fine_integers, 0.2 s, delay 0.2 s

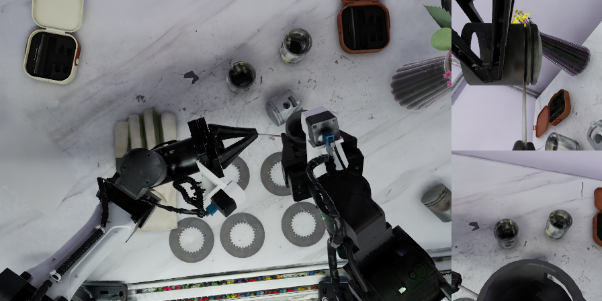R 327 -123 259, 77 21 -60, 30 -95 5, 57. L 330 -40 212, 32 -95 1, -43 -15 -89, 2. Camera 274 12 865, 5 -2 -100, -1 -100 2
32703,-12266,25919,-26938,-4548,-13579,5695,32992,-4013,21164,8351,-19721,21555,187

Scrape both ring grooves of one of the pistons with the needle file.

32596,-12075,25820,-26916,-4588,-13475,1651,32905,-3038,20876,8289,-19679,21556,0
